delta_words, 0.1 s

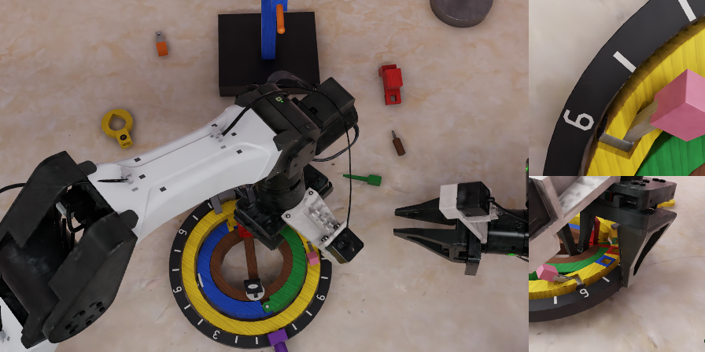R 181 760 253, -96 22 16, 16 -1 99, 24. L 33 798 265, 12 98 -13, -70 -1 -72, 61. Camera 845, 0 92 39, 100 0 0

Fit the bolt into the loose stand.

R right 0 tipaway 0 open 1 L left 4 down 2 near 5 tipnear 1 tipleft 1 close 10
